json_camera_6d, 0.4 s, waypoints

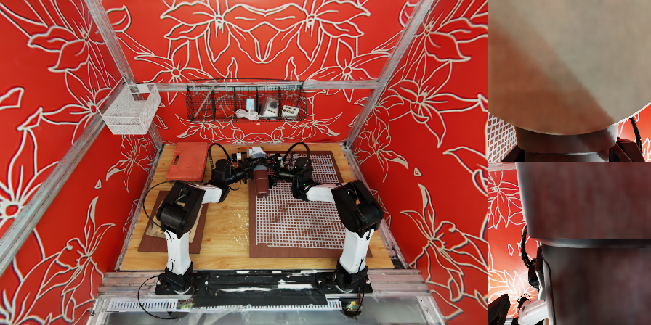R 61 31 845, -98 -17 12, -3 71 70, 95. L 66 13 891, 88 -35 33, 0 -68 -73, 57. Camera 872, -1 -65 -76
{"right": {"position": [0.061, 0.031, 0.845], "rotation": [0.204, -0.681, 0.703, -0.032, 0.713, 0.700], "gripper": 0.095}, "left": {"position": [0.066, 0.013, 0.891], "rotation": [-0.476, -0.645, 0.597, 0.003, -0.681, -0.733], "gripper": 0.057}}

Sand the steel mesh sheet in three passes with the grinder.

{"right": {"position": [0.069, 0.041, 0.860], "rotation": [0.220, -0.691, 0.689, -0.005, 0.705, 0.709], "gripper": 0.094}, "left": {"position": [0.061, 0.005, 0.886], "rotation": [-0.492, -0.641, 0.590, -0.023, -0.667, -0.744], "gripper": 0.018}}
